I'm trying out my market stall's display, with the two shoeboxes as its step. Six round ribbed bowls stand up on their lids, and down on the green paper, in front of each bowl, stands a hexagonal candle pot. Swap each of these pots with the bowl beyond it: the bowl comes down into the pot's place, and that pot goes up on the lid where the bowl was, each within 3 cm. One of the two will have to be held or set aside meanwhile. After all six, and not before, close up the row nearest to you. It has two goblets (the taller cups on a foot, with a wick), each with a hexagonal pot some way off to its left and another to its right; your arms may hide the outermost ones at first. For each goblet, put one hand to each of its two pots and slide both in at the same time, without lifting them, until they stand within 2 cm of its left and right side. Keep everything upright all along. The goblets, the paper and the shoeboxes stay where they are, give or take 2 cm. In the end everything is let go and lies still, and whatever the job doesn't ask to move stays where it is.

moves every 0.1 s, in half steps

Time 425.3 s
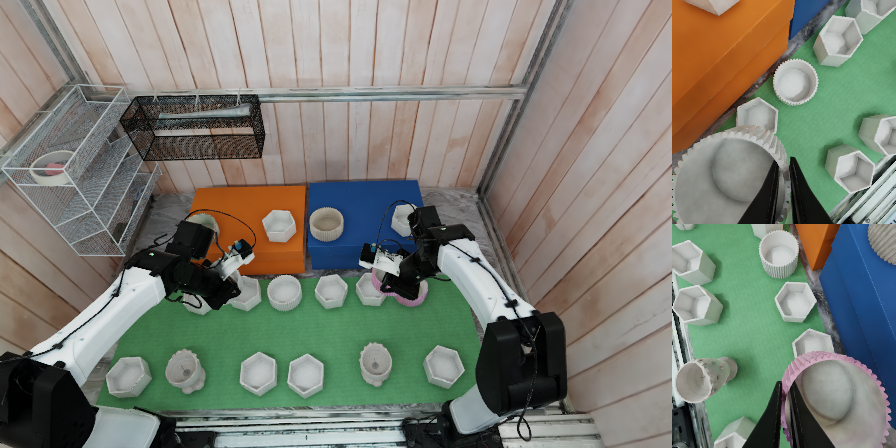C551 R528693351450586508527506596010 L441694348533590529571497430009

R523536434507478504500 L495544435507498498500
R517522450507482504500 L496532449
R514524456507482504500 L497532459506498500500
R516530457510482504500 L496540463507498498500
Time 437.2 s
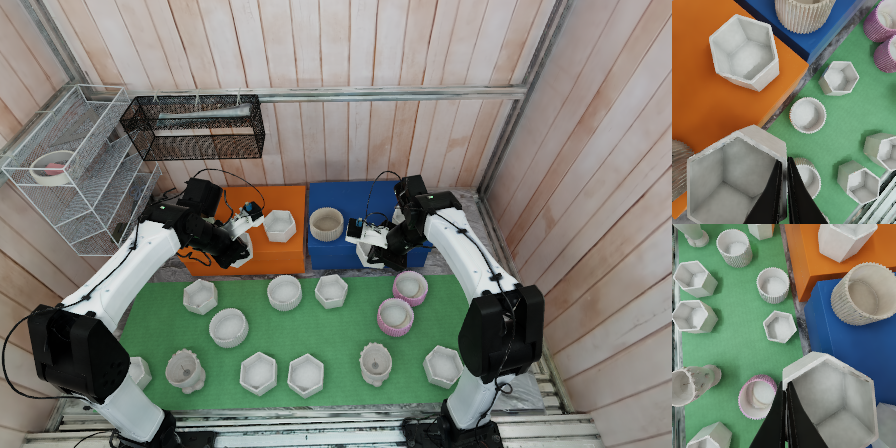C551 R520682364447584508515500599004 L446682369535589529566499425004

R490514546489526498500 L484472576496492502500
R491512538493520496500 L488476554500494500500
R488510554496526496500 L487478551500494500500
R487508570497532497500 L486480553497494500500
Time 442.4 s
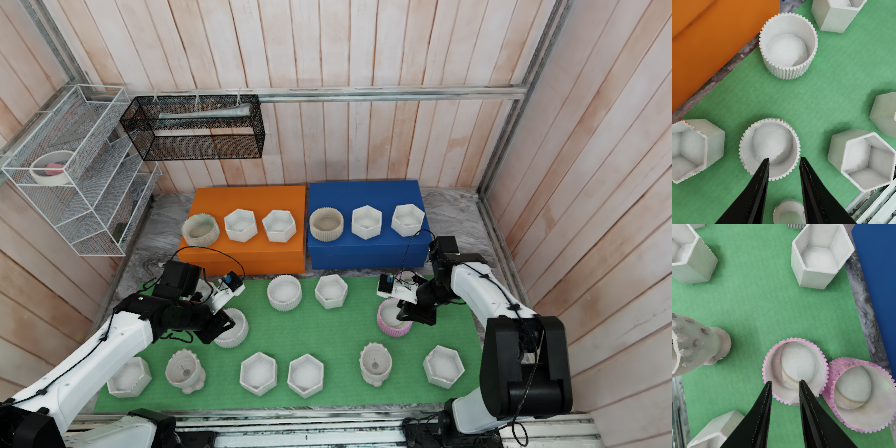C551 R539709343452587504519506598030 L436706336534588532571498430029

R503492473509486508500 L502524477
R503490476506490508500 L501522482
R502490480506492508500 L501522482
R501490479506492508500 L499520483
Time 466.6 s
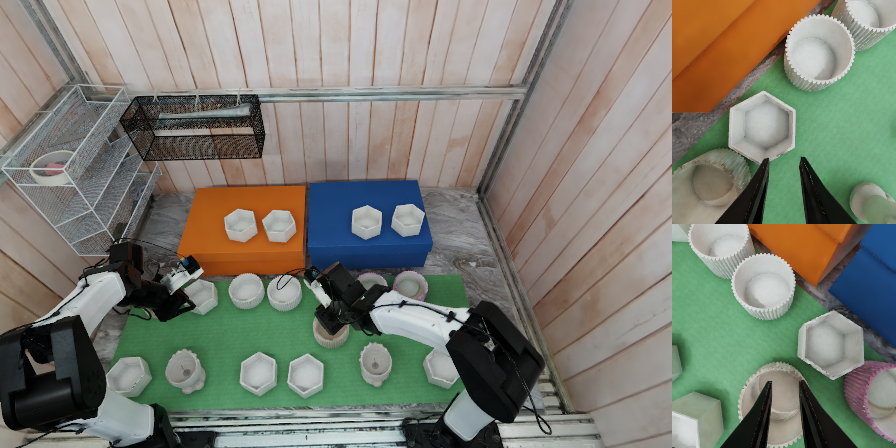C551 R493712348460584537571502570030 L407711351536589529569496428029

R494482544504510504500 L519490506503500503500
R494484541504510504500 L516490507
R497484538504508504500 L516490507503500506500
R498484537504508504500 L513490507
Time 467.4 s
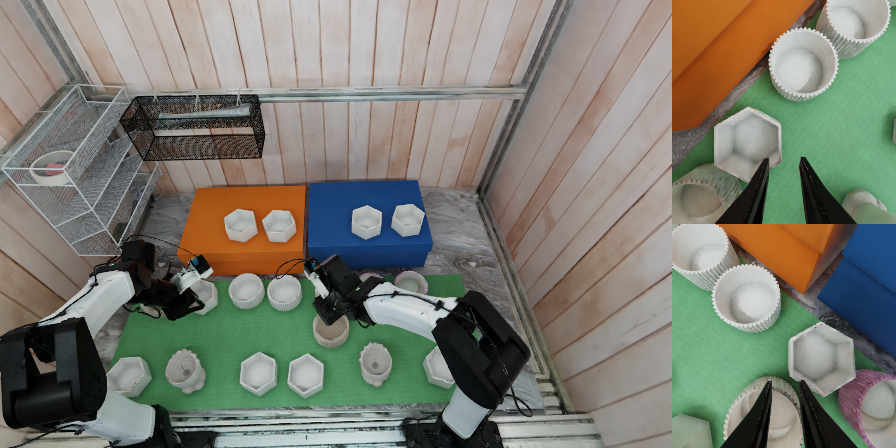C551 R492713354463584540575502566030 L413711351538588527566495425029

R498478523504504504500 L496492507503496506500
R498480520504504504500 L496492507504496507500
R499482518504502504500 L496492507504496507500
R499480518504502504500 L496492507504496507500
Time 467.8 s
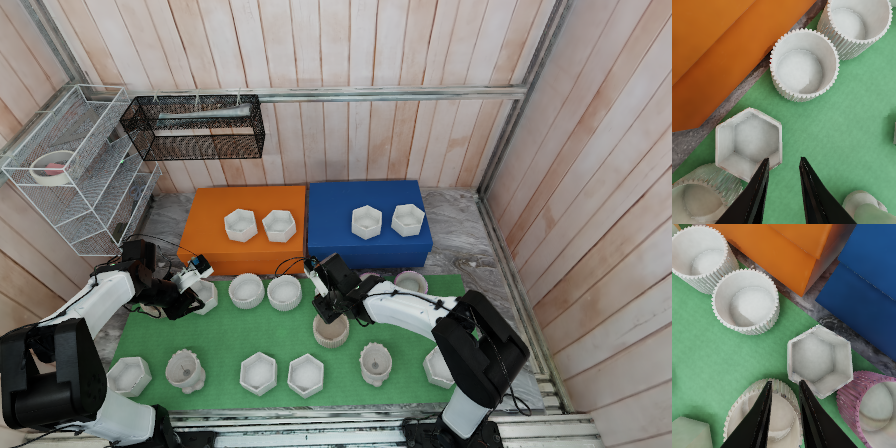C551 R492712355462583541576502565030 L413711352537589528566496425029

R499484516 L496492504503498506500
R499488510 L497496503
R497494503
hold
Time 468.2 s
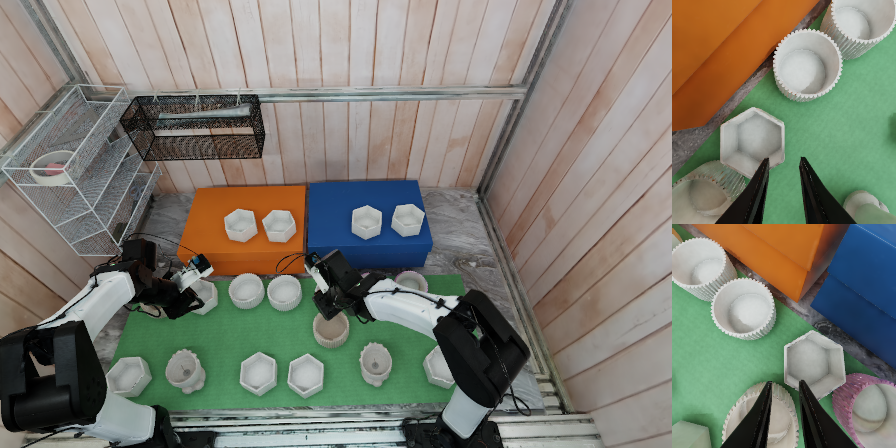C551 R492711357462582542577502564030 L413710352535589529567498426029

hold
hold
hold
R495506506 L502508504
R491514513500502500500 L504516507
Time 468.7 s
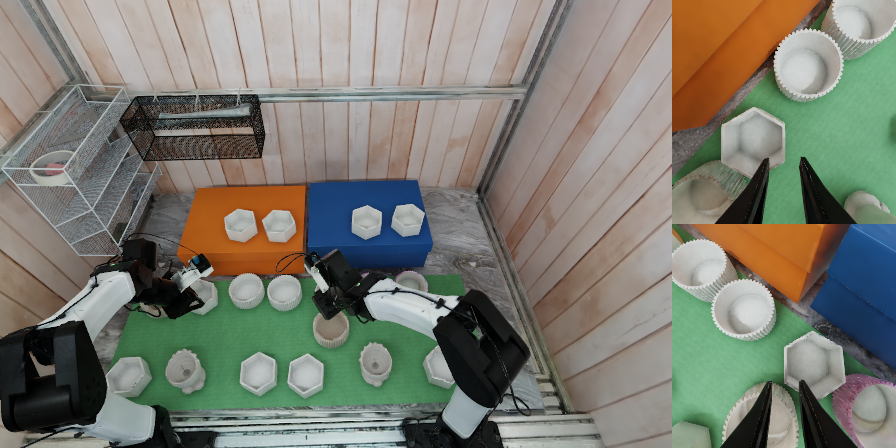C551 R492710357462582542577503564030 L413710353535589529567498426029

R484530523 L510534512
R480544528 L516552512
R481548526 L515560514
R481542523 L513558515
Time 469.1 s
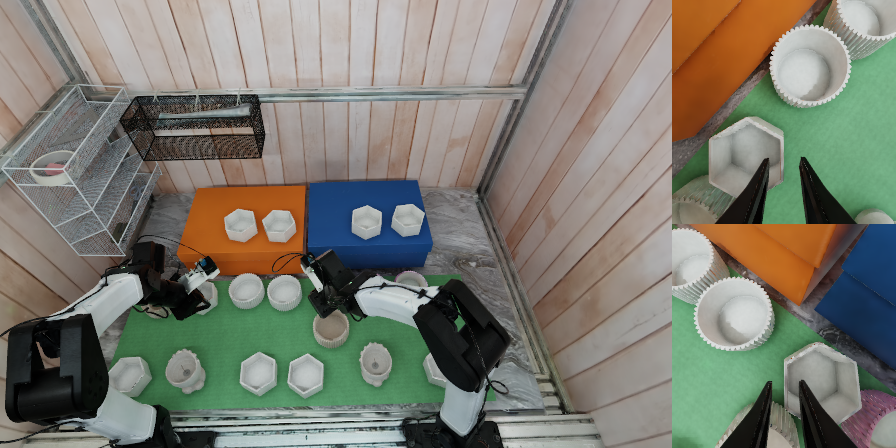C551 R489717361463583541577502564030 L415716354535589529566499425029

R484530520 L509546514
R485522519 L507538512
R492514512 L504528507
R496510507 L502522504
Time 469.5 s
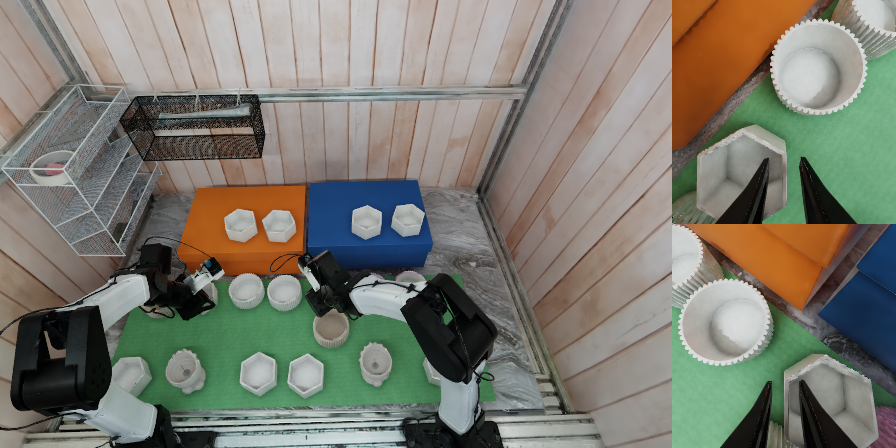C551 R487720363462582542577502564030 L416719356535589531567500425029

R500506503501502501495 L500520500497500497495
R500508500499502501495 L500520497496500499495
R501510499497502500490 L500520494494500497490
R503510497497502500490 L501520493494502497490
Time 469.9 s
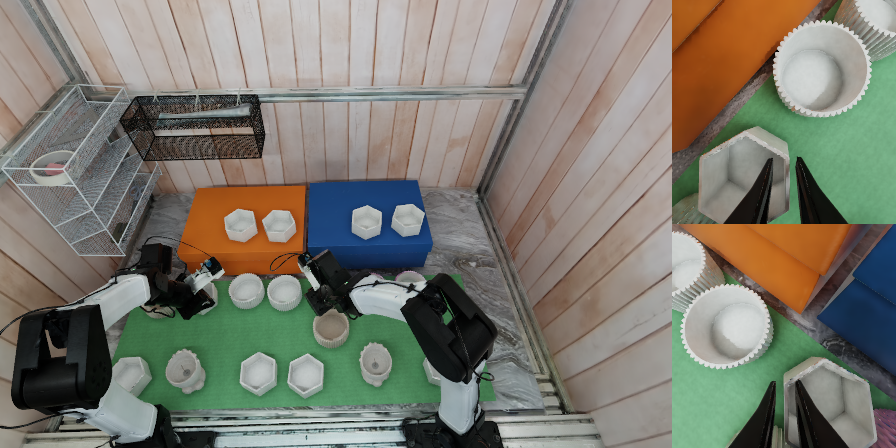C551 R487719364462582543577502564020 L416720357535588531567500426019

R503510497499502499490 L501516493494500497490
R503510497499502499491 L503510494497502497492
R503508497499500499493 L503502500500502500493
R501506496499500499495 L501500501501502499495
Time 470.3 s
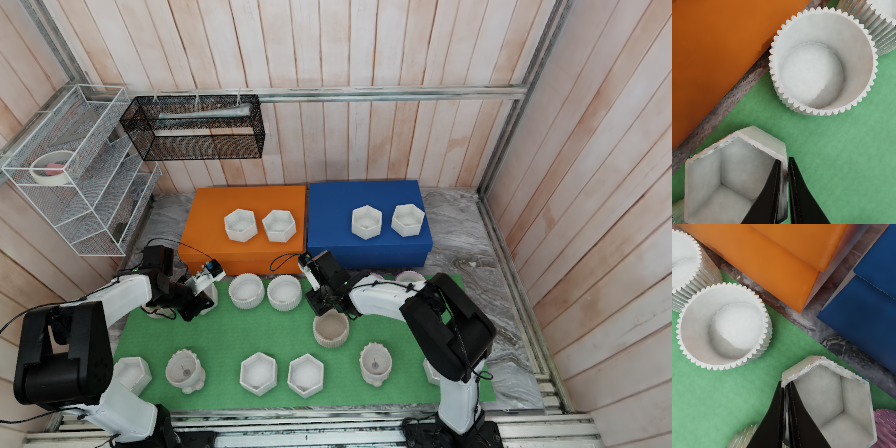C551 R487720364462582543577503563006 L417721356535589530567498426005

R501506496499500499495 L501500499499502499495
R503506497499500499495
R501506496
R501506496
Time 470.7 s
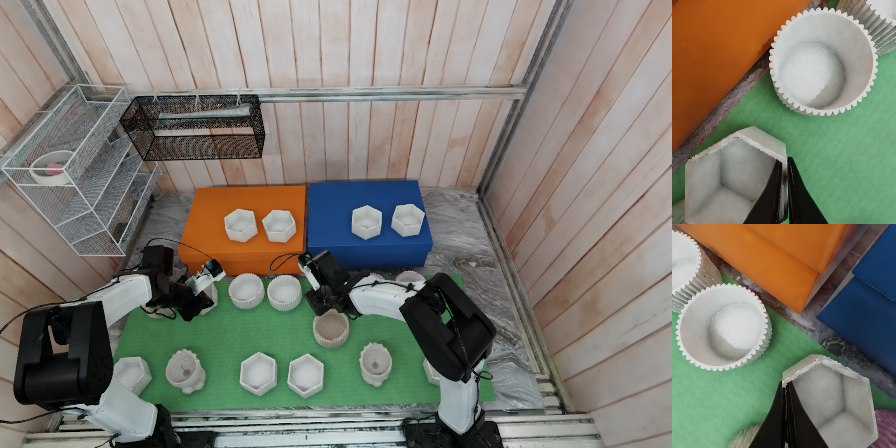C551 R487720364462582544578502563004 L417721356535589530567499425004

R501506496 L501500499499500499505
R501494496499500499505 L501490499
R501484496 L501478499
R501468496 L501462499
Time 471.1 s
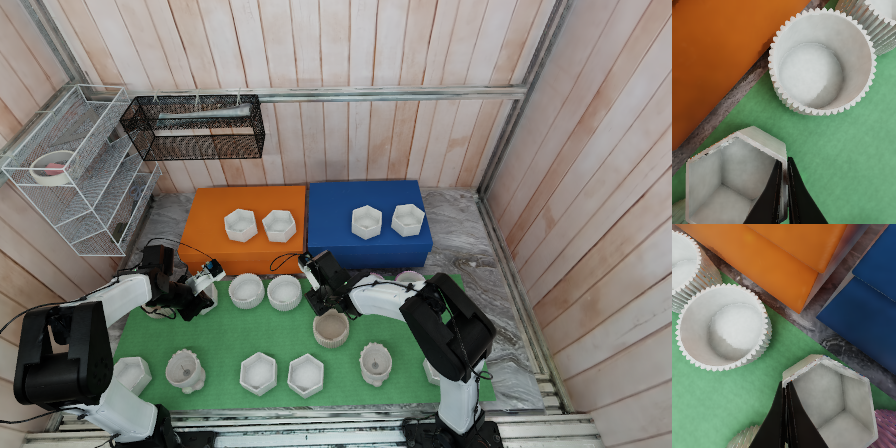C551 R487720364462582543578502563004 L417721356535589529566498425004

R501452496 L501446501
R501436496 L500436503
R500420497 L500424508507500501500
R496408502504498504500 L499418513510500501500
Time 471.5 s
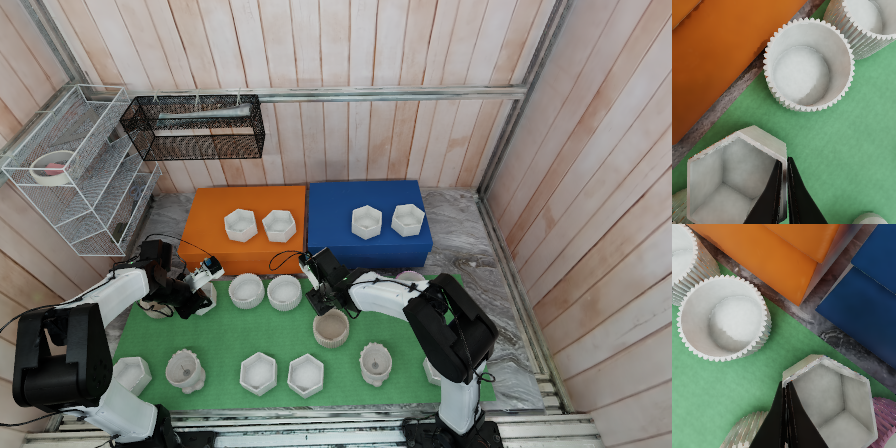C551 R488718362465585540578502563004 L417716354536590524566494425004

R490400507507498507500 L499416513513500501500
R489416509509498508500 L499434510511500502500
R492434506509498508500 L499452507510500501500
R493448504507498507500 L497462509510500501500
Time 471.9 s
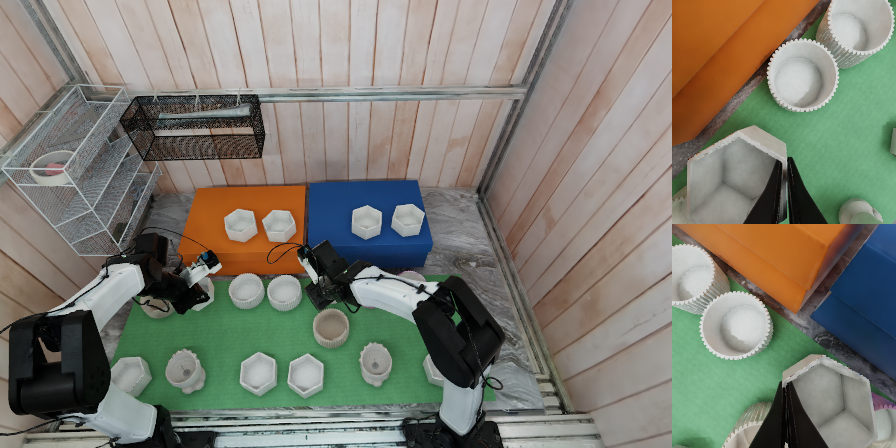C551 R488712363465585540578503563004 L417711354536590524566493425004

R492452506507498507500 L499466513511500502500
R490450507509498508500 L498464517514500502500
R489448509510498510500 L496464519514500502500
R489450512510498510500 L498468517514500502500
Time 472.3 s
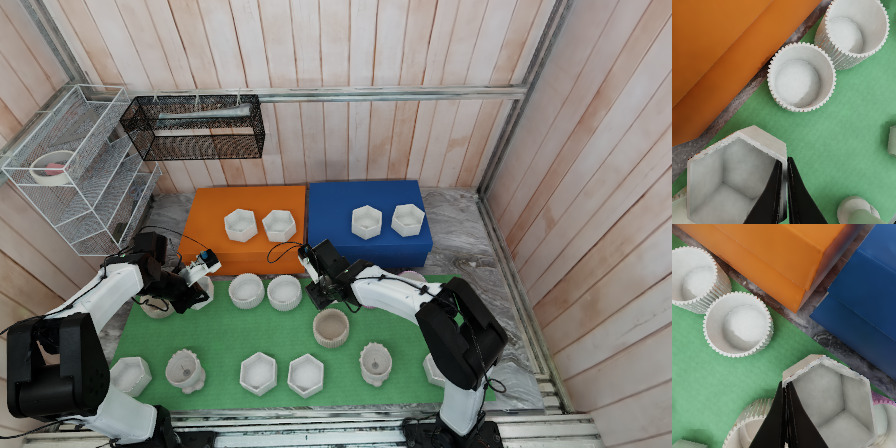C551 R488710362464584541578503563004 L417709355536590526566495425004

R490462510509498505500 L498476514510500501500
R495482506 L499490507
L499500504
R503508497
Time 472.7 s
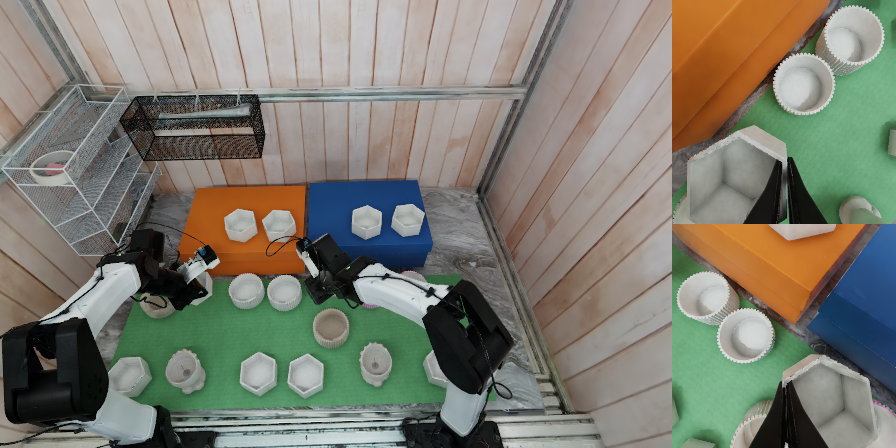C551 R487705364462582543578503563004 L417707356536589529566498425004

R503508497
R503508497
R501508499
R501508499
R501508499
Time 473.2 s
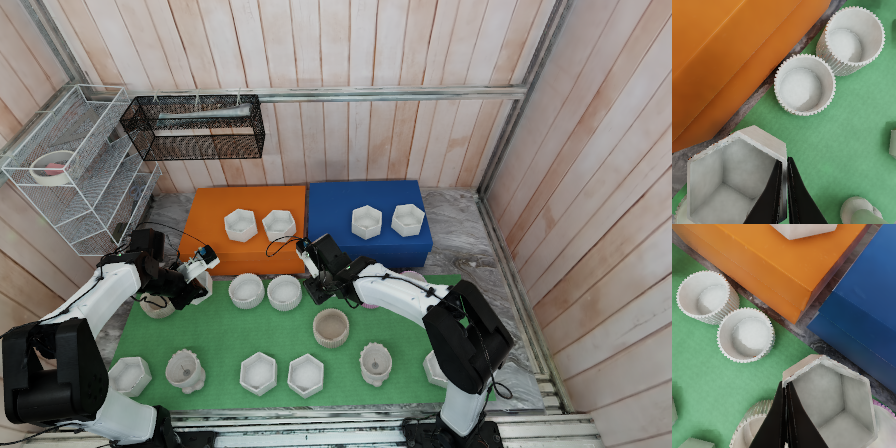C551 R487705364462582543577503563004 L417707356536589529566498425004

R501506499
R501508499
R501506499
R501506499
R501506499 L500504497
R501506499
R501506499
R501506499
R501492499 L500488497
R501480499 L500474497
R501450499 L500444497
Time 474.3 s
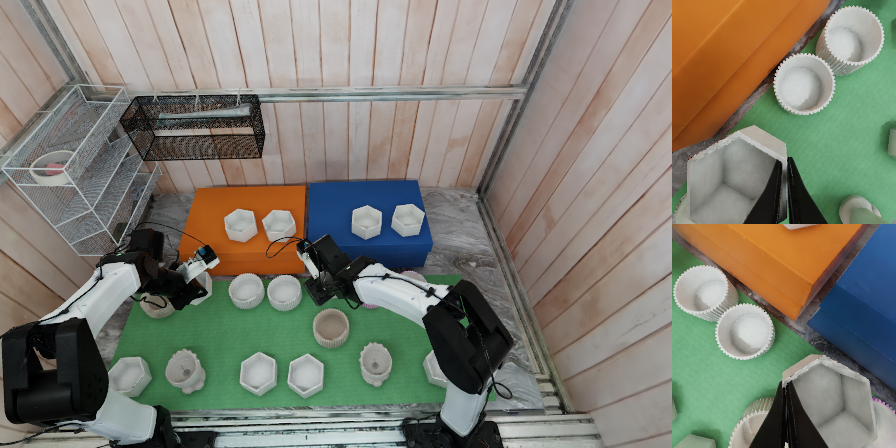C551 R488706363463583541577503563004 L417706356536589528566497425004

R497418503 L500412500
R493384510504500504500 L502388504
R496368510506500505500 L503378500
R501386520504498504500 L503400511497494500500
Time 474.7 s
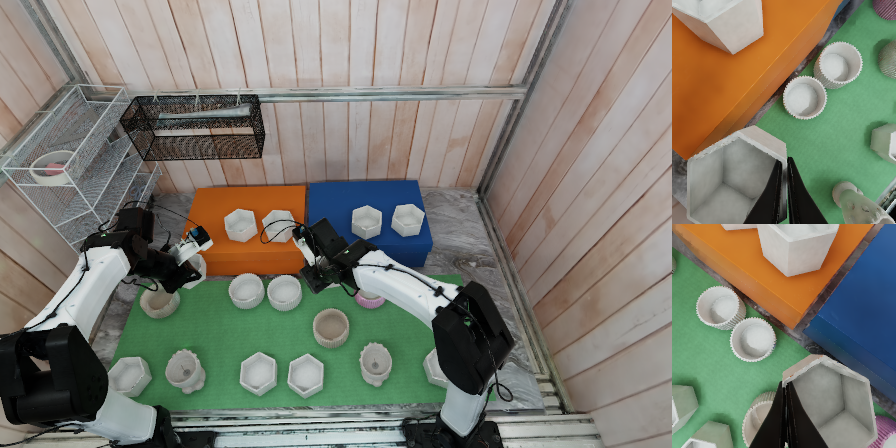C551 R486693365463583542577503563004 L416690360535588532566501425004

R504412528 L505428527493492499500
R507448545500494500500 L506464547490488499500
R506480561496494499500 L505492565487484499500
R502502565494492497500 L506502569489482500500
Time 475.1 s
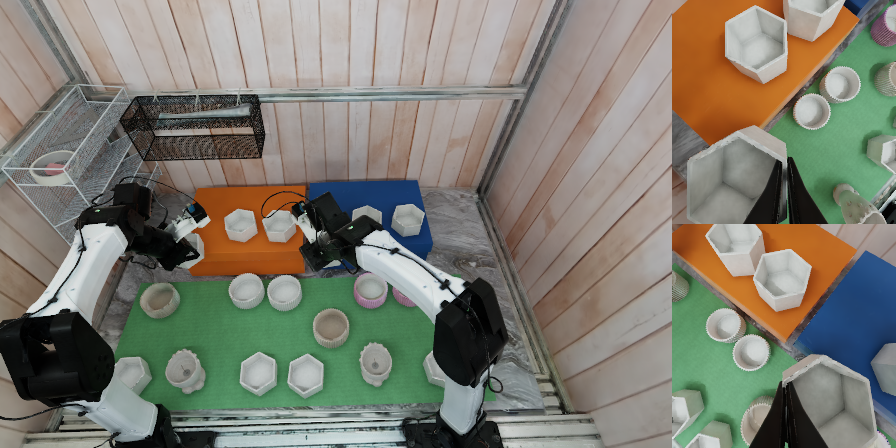C551 R486683374462581543577502564004 L416683369535587533569499428004

R498508569496488499500 L504496575490480502500
R494498571497486500500 L501490581494478503500
R491486580500486503500 L500488585496478504500
R492484555502488504500 L499494557496482504500
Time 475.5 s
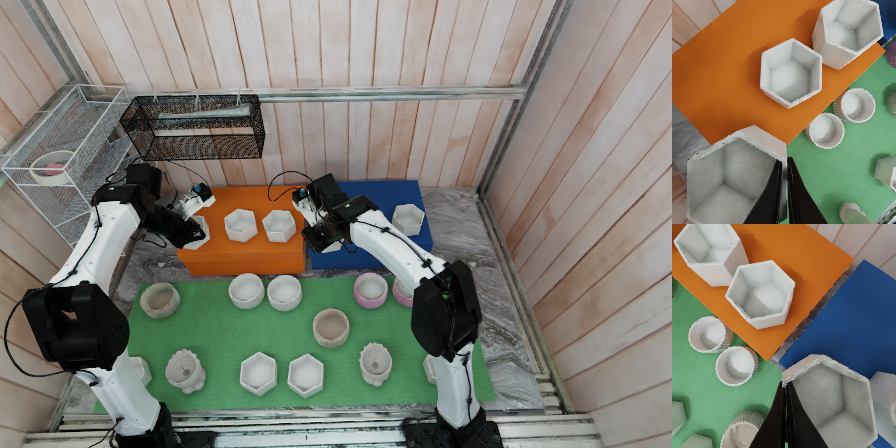C551 R486685387461582541574502567004 L417681383533587535574499433004

R493492551500488503500 L499506551493482504500
R493498551499488501500 L497514552493482504500
R490506557500490503500 L500528550496484504500
R497518547499492501500 L500544533496488504500
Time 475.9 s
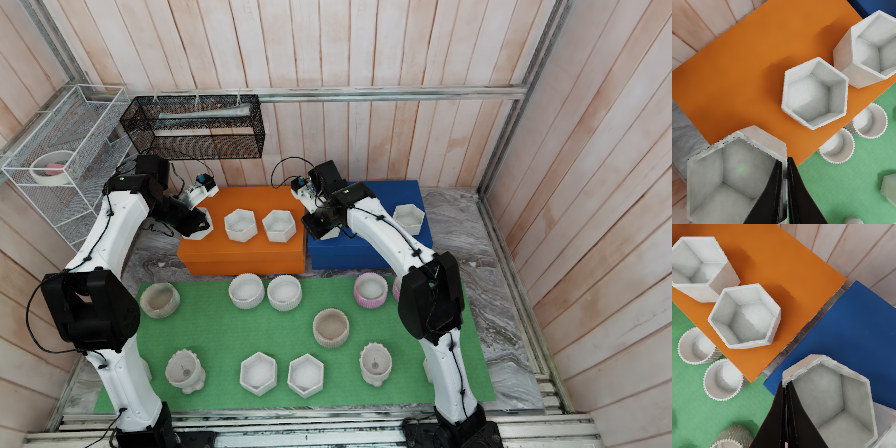C551 R485685395459582540572502570004 L417683391532588536578498437004

R501526523496492502500 L500544514496490504500
R496520513497494503500 L499540510497494506500
R495510509502494504500 L499534510499494504500
R493506507502496504500 L499530510500496506500
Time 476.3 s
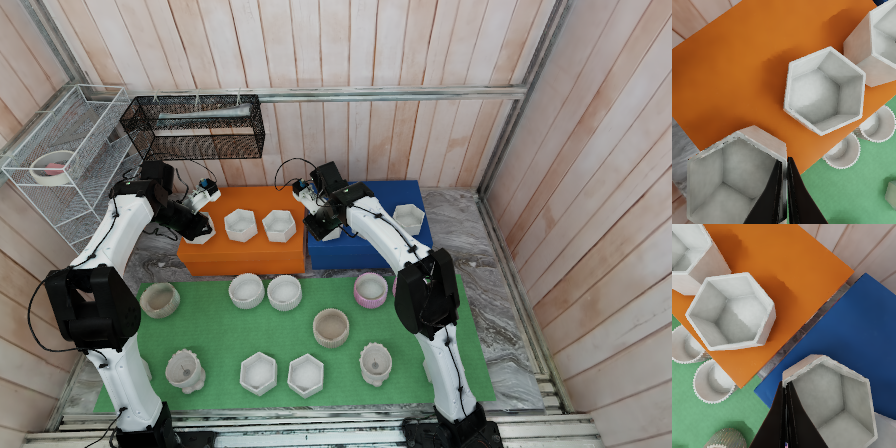C551 R485689397459583537570502571004 L417688392531588535579496439004

R495506509 L500522508500496506500
R496504507 L500514508500496506500
R496504507 L499510507500496506500
R496504507 L500510506499496504500
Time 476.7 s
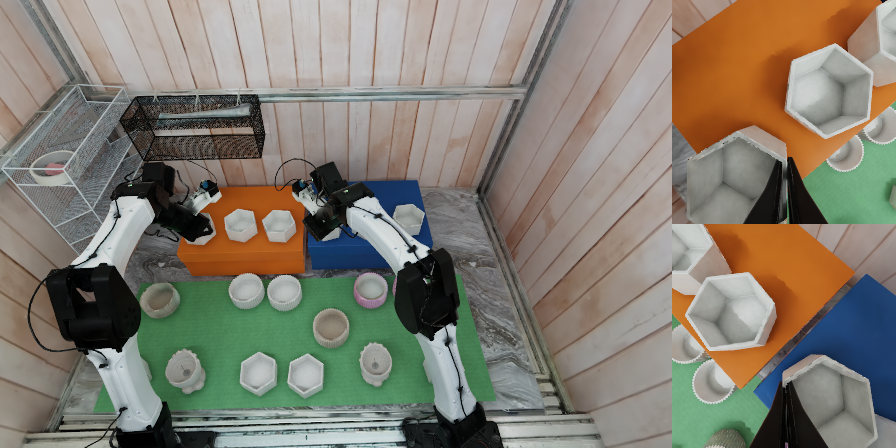C551 R485690397459583537570502572004 L417689392531588535579497439004

R496504507502500504527 L499510504499496504526
R496504507502500504527 L500510503497496506526
R499506504500500503516 L499510501496496504516
R503506500 L499510499496496504500
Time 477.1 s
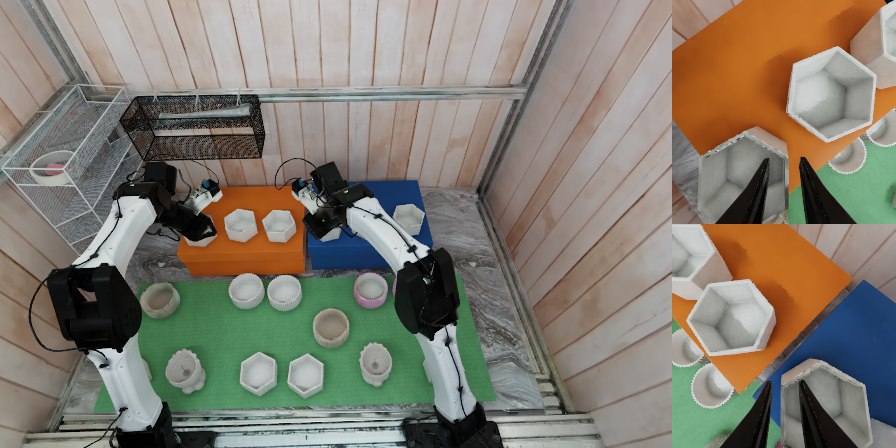C551 R485689398457582539569502572030 L417689393530588536579498439029

R501506499 L499510499
R503506497 L499508499
R507494490 L497496494
R514482485 L494486489
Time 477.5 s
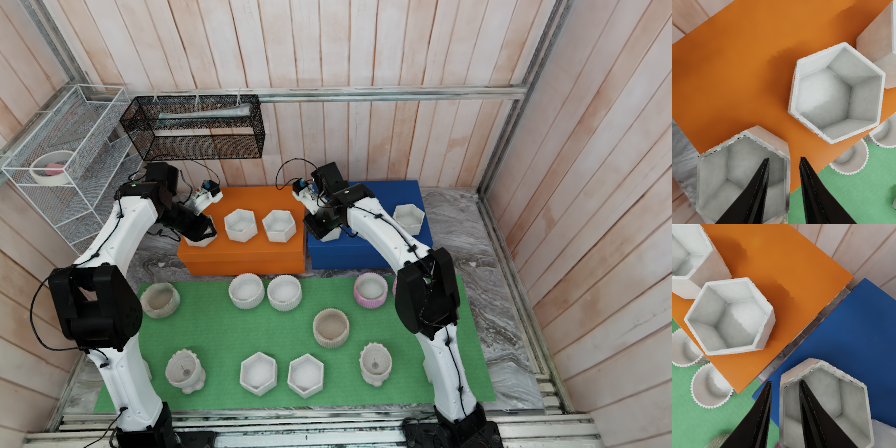C551 R485690398457582538569503572030 L417690393528589536580499440029

R526454469 L487462479
R537426458 L482440472
R537420431501498501500 L473430461
R530420413503496503500 L464430450
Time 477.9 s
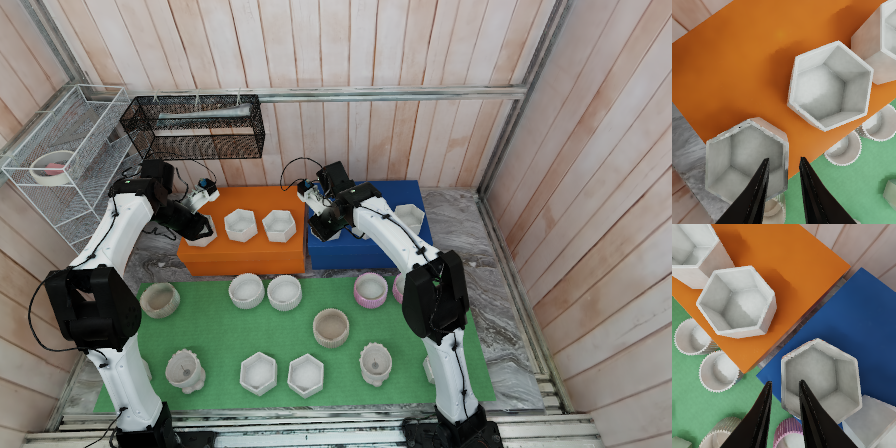C551 R490686392458583536570504572030 L415687390527590534581497441029

R517440426503494503500 L472442451
R508470430504494501500 L473454444506504497500
R499498425504494501500 L475474439506506497500
R497514407503492500500 L469490430503506497500
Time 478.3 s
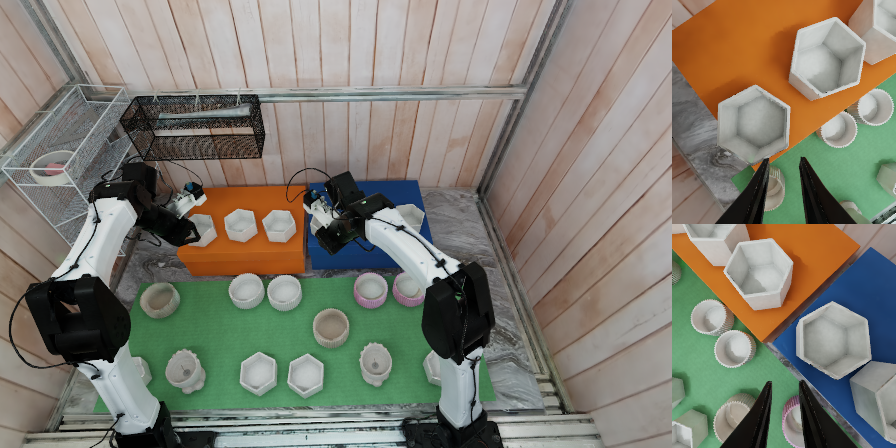C551 R493687380458585533568505573030 L410684382526591533582497443029

R491488437507494504500 L479484455506508497500
R491476451513496507500 L480488462511508497500
R494482451514500508500 L482500461513508495500
R499504428511498505500 L476514447510508495500
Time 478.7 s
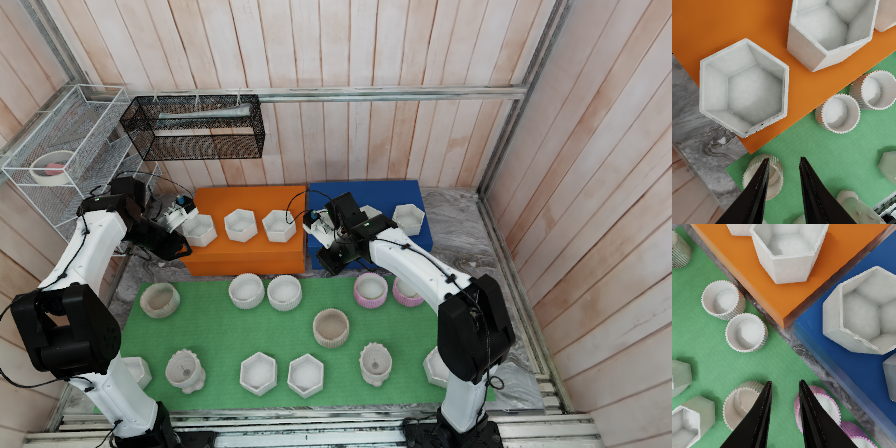C551 R494691369457585531565505576030 L405689375527591531582495443029

R494496442510498504500 L479500464513506498500
R493492449511500505500 L479502470516508498500
R493494449513502507500 L481508468516508498500
R499508431510500504500 L475518457514508497500
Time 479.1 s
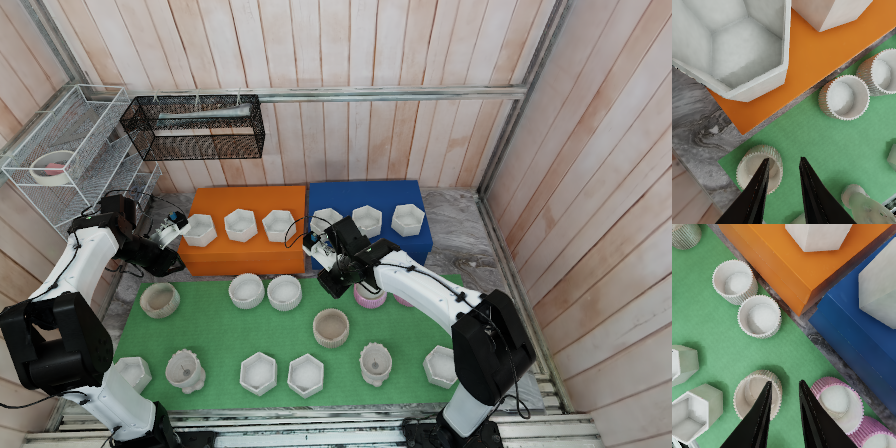C551 R494696358456585530563505578030 L401695368527591531582495443029

R497498445510500504500 L479506470514508497500
R497496451511502505500 L481506471516508498500
R498502449511502505500 L481508471516508498500
R501512432509500505500 L477518460513508498500
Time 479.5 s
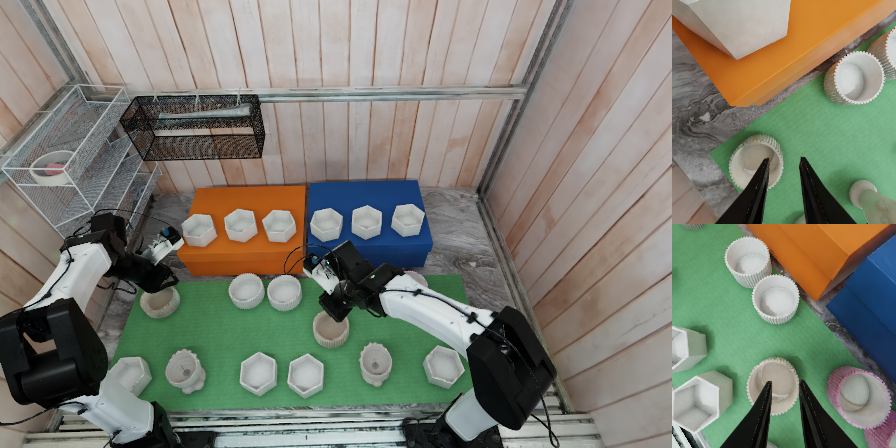C551 R495701347455584529561505579030 L396701361527591531582495443029

R498502449509502505500 L482508469513508498500
R497500453509502505500 L484508471514508500500
R496500458510504507500 L486506474516508498500
R498506452509502505500 L485508472514508497500
